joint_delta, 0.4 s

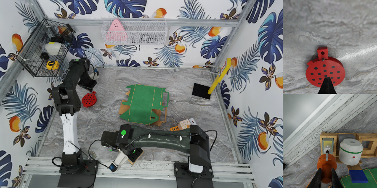R joints 81 102 88 -77 0 -58, 49 18 142, -2 -2 -100, 64 77 -2, 17. L joints 3 140 131 -81 0 23, 470 331 71, -2 0 -100, -34 -94 0, 0. Camera -116 -43 903, 56 3 -83, 3 -100 -1

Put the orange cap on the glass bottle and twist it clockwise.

R501501471529500513487
